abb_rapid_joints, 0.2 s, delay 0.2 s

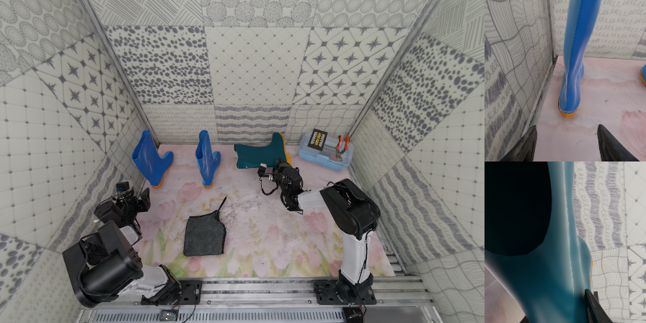R joints 26 120 56 55 19 -71, 512 -117 116, 98 12 -16, 19 -25 95, 38. L joints 43 88 26 43 36 12, 338 495 128, 96 10 -27, 10 -99 1, 61. Camera -43 64 801, 63 -1 -77, 0 -100 1
T_ROB_R: MoveAbsJ [26.3,119.5,55.6,55.1,18.9,-71.4], vmax, fine, tool0;
T_ROB_R: g_MoveTo 38.3;
T_ROB_L: MoveAbsJ [43.3,88.1,25.7,42.8,36.0,12.1], vmax, fine, tool0;
T_ROB_L: g_MoveTo 61.1;

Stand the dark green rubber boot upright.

T_ROB_R: MoveAbsJ [27.6,120.1,55.2,56.8,20.4,-69.4], vmax, fine, tool0;
T_ROB_R: g_MoveTo 0.0;
T_ROB_L: g_MoveTo 62.4;
